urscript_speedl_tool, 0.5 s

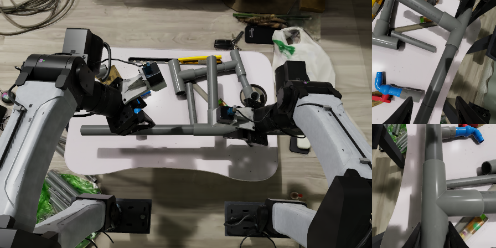R 94 641 159, -66 75 -2, 0 2 100, 31. L -100 567 177, 54 84 1, 39 -24 -89, 55. Camera 734, -2 96 26, 100 2 0

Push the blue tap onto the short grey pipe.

speedl(in_tool([0.046, -0.019, 0.053, 0.04, -0.02, -0.05]), a=5) # right
rq_move(255) # right
speedl(in_tool([-0.021, -0.027, 0.001, 0.29, -0.37, -0.99]), a=5) # left
rq_move(104) # left
